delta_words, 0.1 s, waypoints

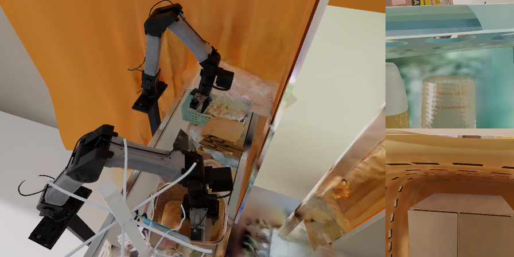R 33 782 273, 13 95 -28, -98 16 8, 65. L 29 801 771, -22 94 -27, -89 -8 45, 31. Camera 820, 0 77 64, 100 0 0

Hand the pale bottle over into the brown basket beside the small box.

R left 5 up 29 tipaway 0 close 1 L up 30 tipaway 1 close 11
